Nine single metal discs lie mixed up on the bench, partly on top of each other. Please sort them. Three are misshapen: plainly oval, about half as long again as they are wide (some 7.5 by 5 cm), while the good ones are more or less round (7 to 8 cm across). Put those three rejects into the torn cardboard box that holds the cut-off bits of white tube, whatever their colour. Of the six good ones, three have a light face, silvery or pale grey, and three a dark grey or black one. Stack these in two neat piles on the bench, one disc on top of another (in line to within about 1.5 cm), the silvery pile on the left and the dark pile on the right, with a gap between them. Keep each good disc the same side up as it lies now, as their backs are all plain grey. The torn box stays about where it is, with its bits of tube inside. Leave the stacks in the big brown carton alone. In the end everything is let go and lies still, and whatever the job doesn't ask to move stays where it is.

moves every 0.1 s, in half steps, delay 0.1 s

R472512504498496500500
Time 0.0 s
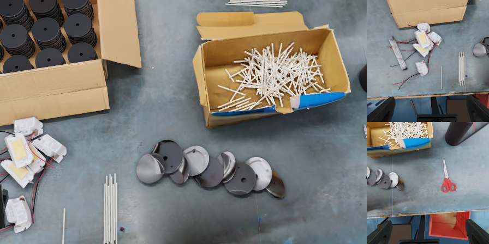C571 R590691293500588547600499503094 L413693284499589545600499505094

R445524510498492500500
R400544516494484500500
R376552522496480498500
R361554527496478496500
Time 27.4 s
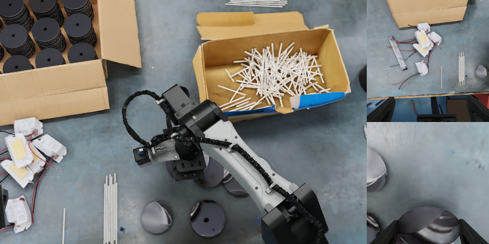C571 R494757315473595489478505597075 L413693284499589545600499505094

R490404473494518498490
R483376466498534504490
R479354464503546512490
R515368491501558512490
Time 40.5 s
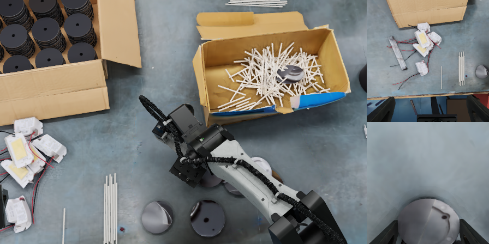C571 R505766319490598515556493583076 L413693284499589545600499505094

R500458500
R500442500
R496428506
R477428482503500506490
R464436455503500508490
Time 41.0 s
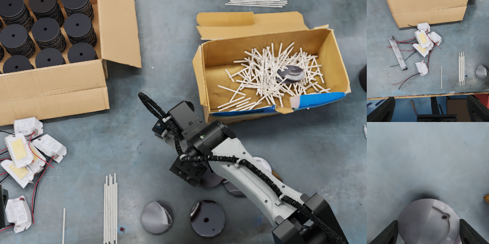C571 R505760319490598515556493583076 L413693284499589545600499505094

R443458415503500512490
R422480379501500516490
R410498370500500520490
R403502388504504526490
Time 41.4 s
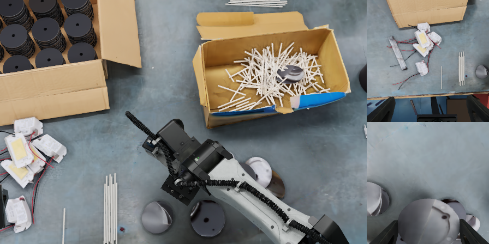C571 R499753304487598515554494584076 L413693284499589545600499505094

R411512416506508529490
R417520437506510529490
R435534465506510525490
R449544486506510521490
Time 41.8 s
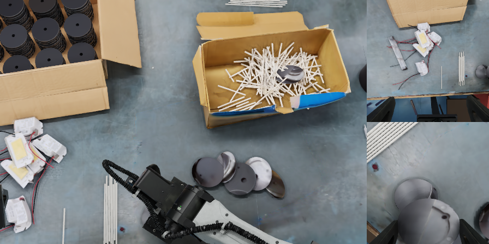C571 R489757287481597515553497585076 L413693284499589545600499505094

R462538503505508518490
R467530511505506514490
R469520512505504512490
R475518510503502510490
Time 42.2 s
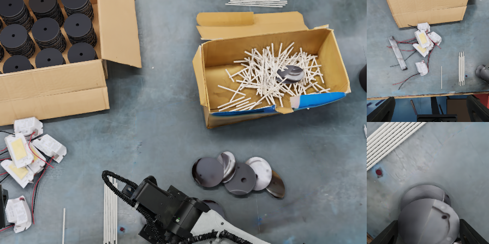C571 R486762285476596517555499583076 L413693284499589545600499505094

R480520504502502506490
R484518503
R484518503
R484518503
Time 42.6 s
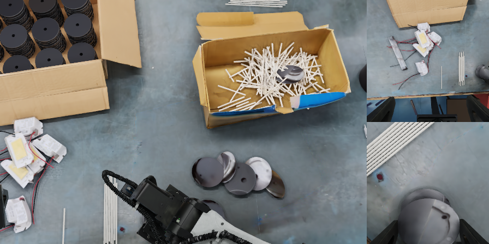C571 R485762286474595519556499583076 L413693284499589545600499505094

R486518501
R492520499
R496520496
R498514496
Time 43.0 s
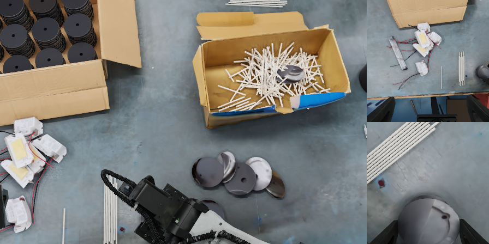C571 R484763286473594520556499583076 L413693284499589545600499505094

R500506498
hold
hold
hold
R500500500498500500518
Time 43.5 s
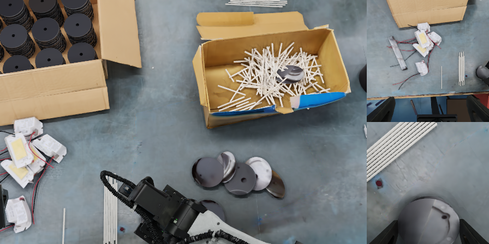C571 R484764286473594519556499583076 L413693284499589545600499505094

R500500500498500500518
R500500500498500500516
hold
hold
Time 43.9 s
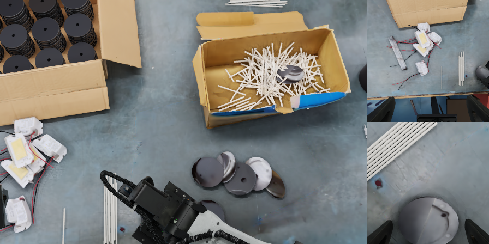C571 R484764286473594519556499583093 L413693284499589545600499505094

hold
R500480500
R500462500
R500448500
R502440500
R527440516497500492500
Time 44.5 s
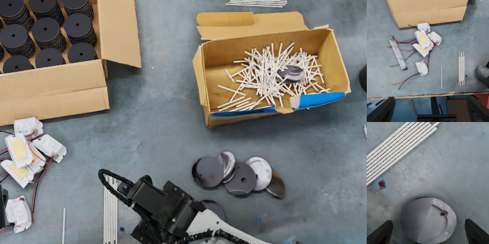C571 R483762287474595519556499583093 L413693284499589545600499505094

R549440534491500485500
R579448561484498471500
R612468583476496456500
R630496579469494441500
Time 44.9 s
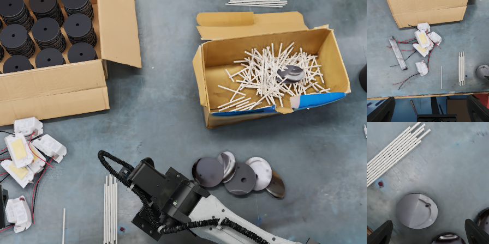C571 R486753295478596518558498581093 L413693284499589545600499505094

R642518558461490435500
R634524529461488437500
R625520518465488443500
R604522504472488454500
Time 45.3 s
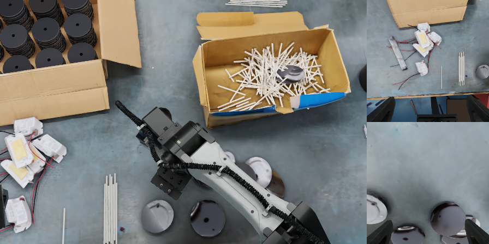C571 R500755311500600505559496581093 L413693284499589545600499505094

R587528497477490462500
R565528485482490470500
R545524486488492479500
R533510487491492485500
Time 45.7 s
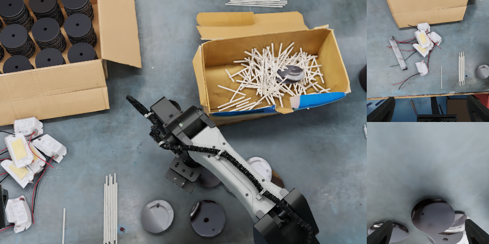C571 R508760313513599497556495583093 L413693284499589545600499505094

R531504488493494487500
R531504486493494487500
R531504486493496487500
R531504488493496487500
